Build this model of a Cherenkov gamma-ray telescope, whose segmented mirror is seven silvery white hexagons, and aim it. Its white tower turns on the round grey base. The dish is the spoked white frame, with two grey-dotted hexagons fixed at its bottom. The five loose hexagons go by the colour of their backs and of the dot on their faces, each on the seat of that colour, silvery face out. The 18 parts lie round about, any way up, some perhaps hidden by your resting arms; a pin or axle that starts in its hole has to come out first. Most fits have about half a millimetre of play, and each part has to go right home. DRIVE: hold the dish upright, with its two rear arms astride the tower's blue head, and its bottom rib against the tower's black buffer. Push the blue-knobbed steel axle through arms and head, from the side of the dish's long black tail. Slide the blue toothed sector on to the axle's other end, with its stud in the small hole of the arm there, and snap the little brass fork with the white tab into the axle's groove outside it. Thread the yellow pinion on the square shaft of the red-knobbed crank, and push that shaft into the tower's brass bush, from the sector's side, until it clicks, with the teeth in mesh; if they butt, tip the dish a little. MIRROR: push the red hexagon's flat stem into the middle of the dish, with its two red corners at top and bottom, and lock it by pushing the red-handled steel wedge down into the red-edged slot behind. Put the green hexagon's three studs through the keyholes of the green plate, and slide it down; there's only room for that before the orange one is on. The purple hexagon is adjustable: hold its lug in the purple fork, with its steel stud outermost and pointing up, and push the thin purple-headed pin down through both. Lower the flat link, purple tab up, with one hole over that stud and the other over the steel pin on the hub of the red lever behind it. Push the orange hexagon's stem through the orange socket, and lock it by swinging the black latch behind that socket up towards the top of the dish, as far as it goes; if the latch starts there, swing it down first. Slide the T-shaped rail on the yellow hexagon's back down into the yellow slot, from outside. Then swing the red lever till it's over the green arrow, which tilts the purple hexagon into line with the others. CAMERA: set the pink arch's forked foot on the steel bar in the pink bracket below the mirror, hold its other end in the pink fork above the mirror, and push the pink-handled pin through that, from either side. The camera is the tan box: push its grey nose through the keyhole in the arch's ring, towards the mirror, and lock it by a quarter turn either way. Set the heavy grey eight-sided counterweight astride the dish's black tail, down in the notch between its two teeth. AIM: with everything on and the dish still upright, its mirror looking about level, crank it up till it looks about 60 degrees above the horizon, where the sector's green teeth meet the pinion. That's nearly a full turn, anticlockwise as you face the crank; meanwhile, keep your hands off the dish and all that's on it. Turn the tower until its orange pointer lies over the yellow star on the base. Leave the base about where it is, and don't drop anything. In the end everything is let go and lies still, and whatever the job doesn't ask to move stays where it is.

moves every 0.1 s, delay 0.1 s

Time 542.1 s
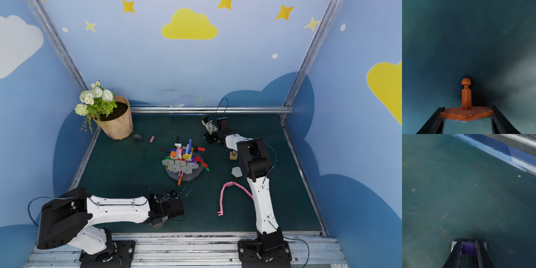C550 R503713430450561561577500564013 L442714318476589537571543444053

R501476499499500500490 L504475502501500498490
R500476500 L506477503501500497490
R500476500 L504485502
R500476501 L501493500
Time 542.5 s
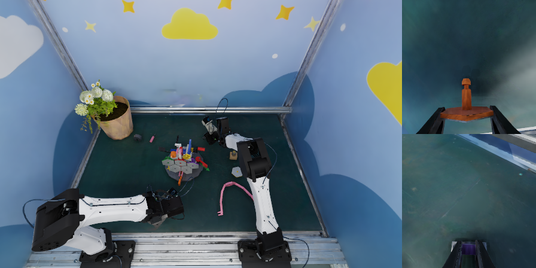C550 R503713429450562560577501564013 L443708319476590538571543444053

R500476501 L501497500
R500476501 L503497501
R500476501 L504497501
R500477503 L504497502
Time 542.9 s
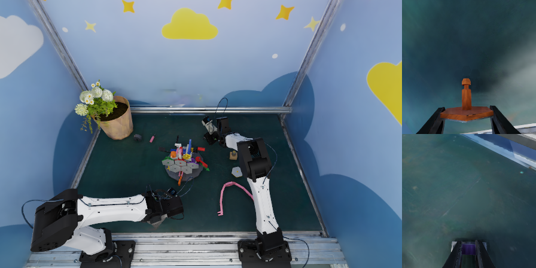C550 R503713428450564559577502564013 L442708318475589537571543444053

R499478505504500501490 L504498501
R499484505504500501490 L503498501
R500494502 L502499500
hold
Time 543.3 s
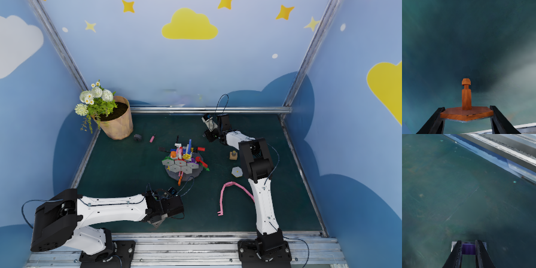C550 R503707429450562561577500564013 L443707319476589537571543444053

R500502501
R500502501
R500502501
R500502501
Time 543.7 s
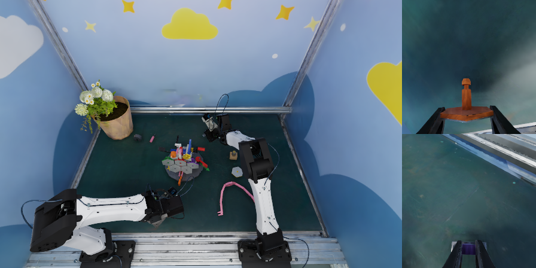C550 R503707429450561561577500564013 L443707319476590538571543444053

R500503500
R500503500
R500504499
R501505499
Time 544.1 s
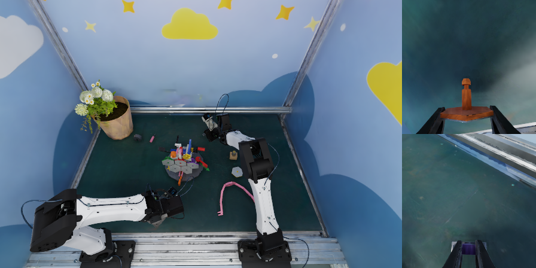C550 R503706430449561562577500564013 L443707319476590538571543444053

R501505499
R500494492497498499490 L501494507502504496490
R499484485496497499490 L502488513504508494490
R497466471496493499490 L503481527508514485490
R494447461497489499490 L500480538511518480490
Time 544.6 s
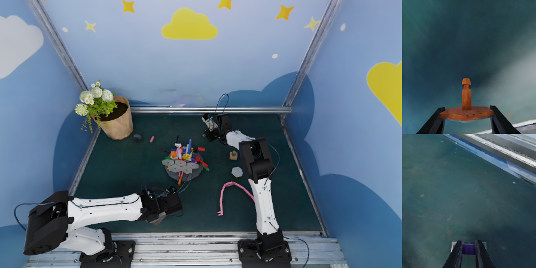C550 R503705428450562560577501564013 L444704321483590541571539442053

R491438451498486500490 L497475543512518472490
R488440447499484500490 L502469542510520466490
R487453440497483500490 L507461540511520462490
R487464436495482499490 L511455537513522461490
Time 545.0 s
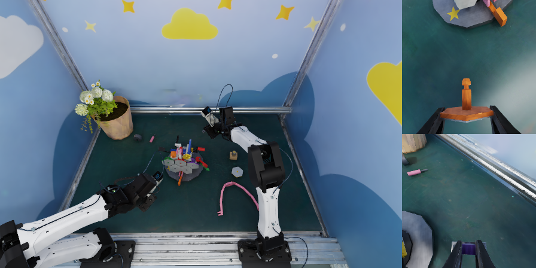C550 R501684417443560556570499572013 L437694334512585552577525442053

R487471432495481499490 L512456530513522465490
R487473430496481500490 L511458524514521469490
R487478427497480500490 L511464516513519474490
R486482426498479501490 L509466512513516478490
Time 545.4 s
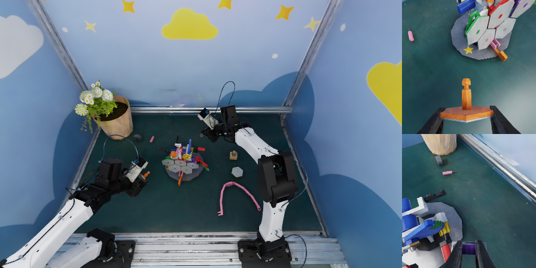C550 R497670397434560545555498583013 L432682346542569559578505438053

R486496425498480501490 L507472506511513483490
R487508426497480502490 L504479502509510487490
R490520441497484501490 L506485501508508491490
R492524460498488502490 L508489501506507494490
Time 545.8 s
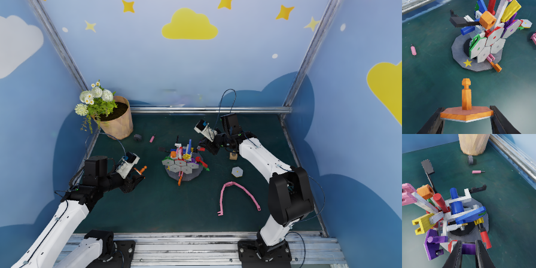C550 R493670375426560532540500592013 L431676347552560561576500435053

R495524478499493501490 L510493501505507495490
R496521487499495501490 L508495502504505496490
R496510493500497501490 L507495502504505496490
R497504495500497502490 L506496503504504497490
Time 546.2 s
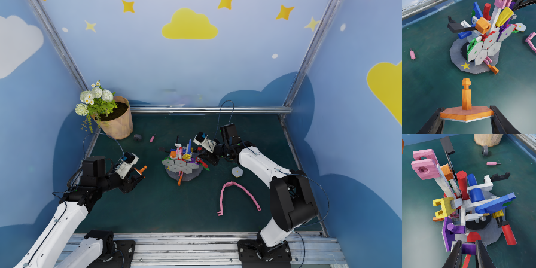C550 R492677371426560528536501593013 L432676347555559560574500433053

R497502495499497502490 L505497503503503497490
R498503494498497501490 L504499502502502498490
R498504494498497501490 L502500501
R498504494498498501490
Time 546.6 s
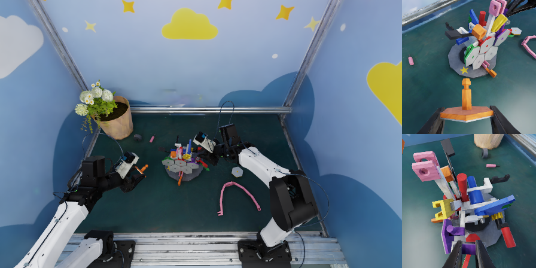C550 R492676371425559529536500593013 L433674347558555560572500431053

R499504494
R499504496
R499501498
hold
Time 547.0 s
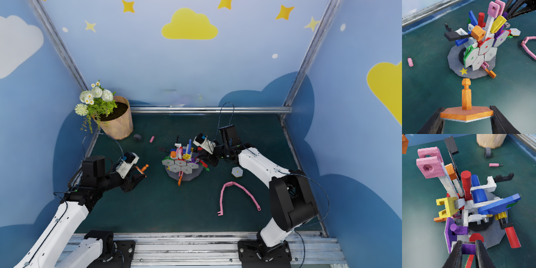C550 R492677370424559527534501594013 L433674347558555560572500430053

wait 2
R500503500500500499490
R500505500
R500508500
R501510500
R501508501
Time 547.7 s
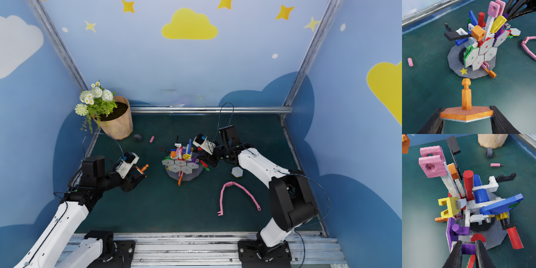C550 R491678369424559526534502594013 L433674347558555560572500430053

R500505502
R500503503
R500504502
R500504502
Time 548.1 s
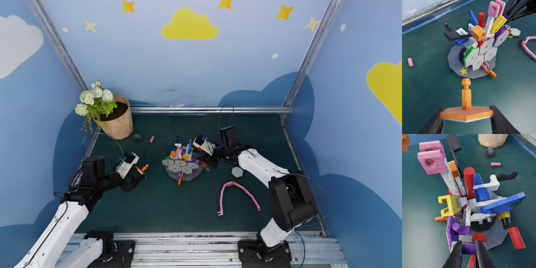C550 R491679369424559526534502594013 L433675347558555560572500430053

R500504502
R501504502
R501504501
R501503501
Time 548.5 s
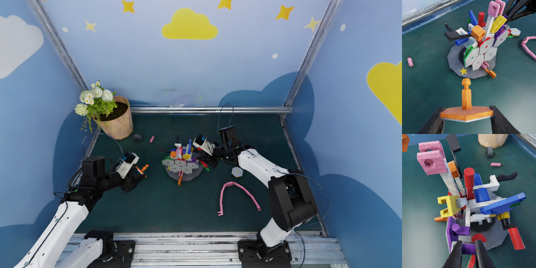C550 R491679369424559526534502594013 L433675347558555560572500430053

R501502501
R501502501
hold
hold
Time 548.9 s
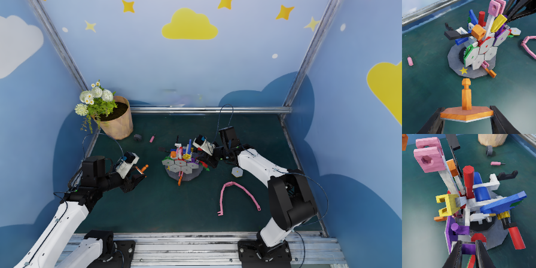C550 R491679369424559527534501594013 L433675347558555560572500431053

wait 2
R500501501
R500502501
R500503501
R500503501
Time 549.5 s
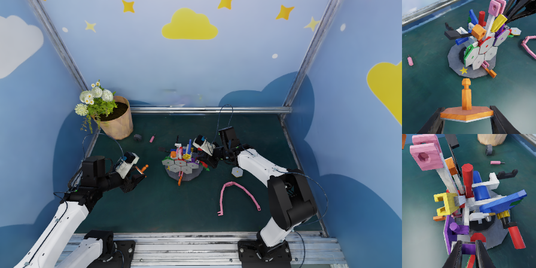C550 R491680369424560527534501594013 L433675347558555560572500431053

R500504501
R500504501
R500503499
R500501498
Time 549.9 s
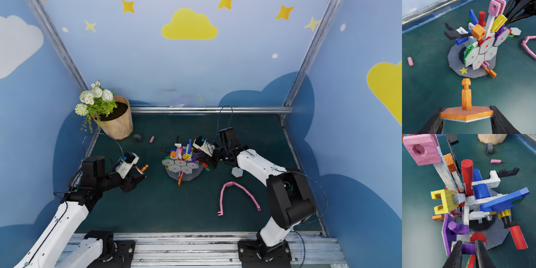C550 R491682369424560526534502594013 L433675347558555560572500431053

R500501499
R499501499500500500490
hold
hold
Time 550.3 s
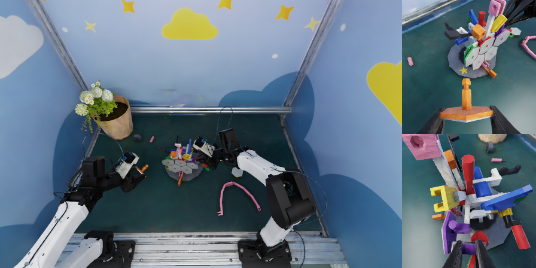C550 R491683369424560526534501594013 L433675347558555560572500431053

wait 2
R500502500
R499505501501500500490
R499505501
R500507501
R500507500499500500490
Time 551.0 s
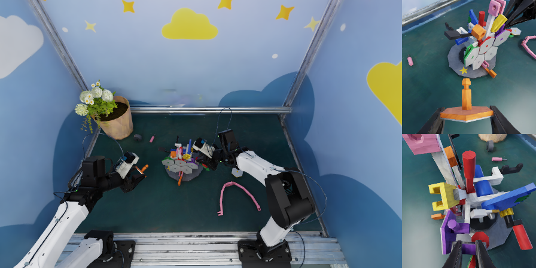C550 R491684369425560527534501594013 L433675347558555560572500431053

R500506500
R500504500
R501504500
R501503500
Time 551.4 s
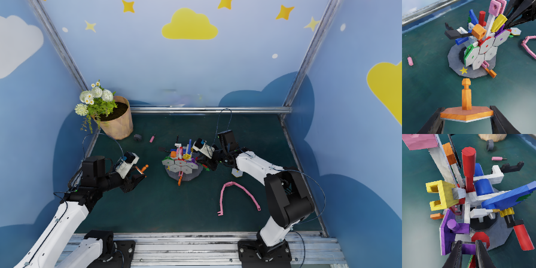C550 R491685369424560527534501594013 L433675347558555560572500431053

R501503500
R501503500
R500503499
R500503499
R500503499
R501503500
R500503500
R500503500
R500503500
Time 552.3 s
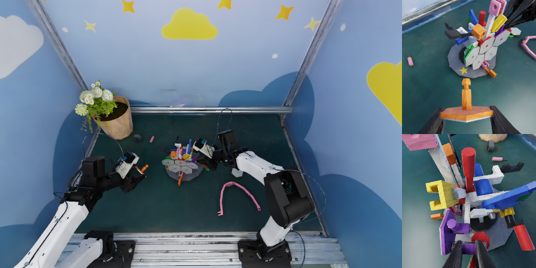C550 R491685369424559526534501594013 L433675347558555560572500431053

R500503500
R500502500
R500501500
R500501500500500500514
R500501500500500500507
R500501500500500500505
R501498500
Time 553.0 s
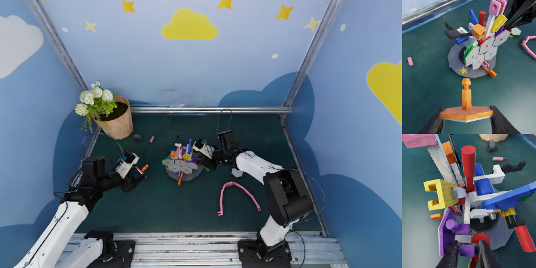C550 R491686369424559526533502594021 L433675347558555560572500431053

R502498499
R502498499
R502498498
R502498498
R502498499
R505497496
R508495494499500499500
R515490491498500499500
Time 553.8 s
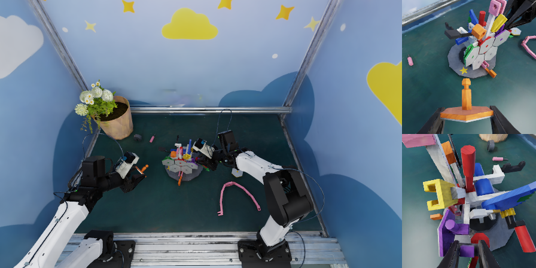C550 R491686369424560526533502594020 L433675347558555560572500431053

R520483491499500500500
R524482491496503499540
R524484491493505499540
R528493489484512498540
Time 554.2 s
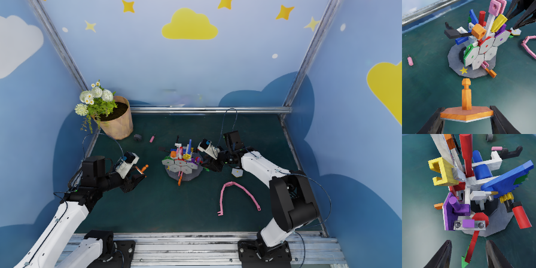C550 R498685366427564525537506593049 L433675347558555560572500431053

R534499490478518496520
R540501491473525494510
R543502492470528493500
R543501494470530492500
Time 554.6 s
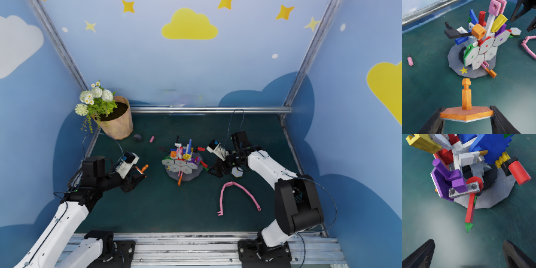C550 R510689361436574520554525580078 L433675347558555560572500431053

R543503494470531492500
R543508493469531491500
R543513493467531491500
R543516493466531490500
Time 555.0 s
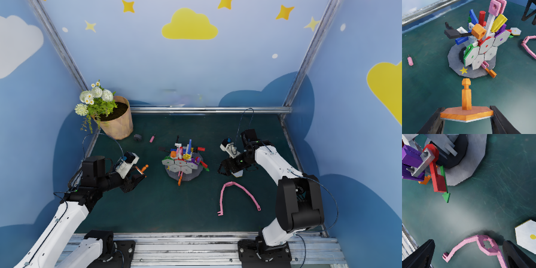C550 R526692359450586511580540545078 L433675347558555560572500431053

R543516492467531490500
R543516492468531489500
R543516491468531489500
R543518494469530488500
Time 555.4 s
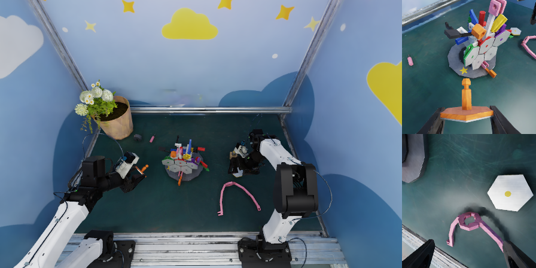C550 R540699356461592494592539504078 L433675347558555560572500431053

R543519495469530488500
R540519496472527488500
R536519496474524489500
R529517496479519491500
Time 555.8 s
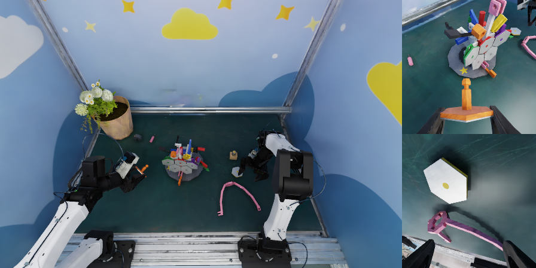C550 R551706355467592478592527472078 L433675347558555560572500431053

R524516497482515493500
R517513498487511495500
R512511499490508497500
R507505500494505498500
